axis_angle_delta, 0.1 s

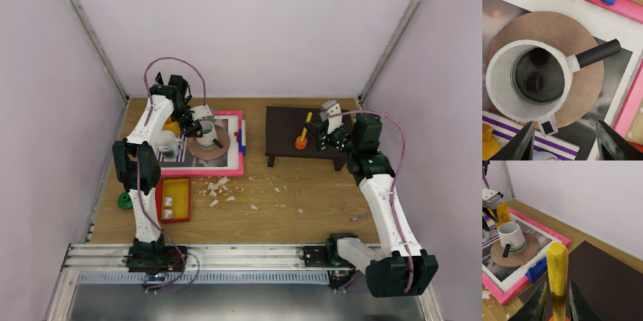R 330 -193 323, 75 59 -30, 62 -78 0, 10. L 430 178 154, 14 -34 -93, -92 -39 1, 37. Camera -173 16 950, 51 0 -86, 0 -100 0

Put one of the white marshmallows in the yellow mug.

right position: 0.0 0.0 0.0; rotation: -0.76 -0.65 0.03 0.1; gripper: 0.0
left position: -6.9 3.7 2.0; rotation: 0.87 0.10 -0.49 13.4; gripper: 4.2
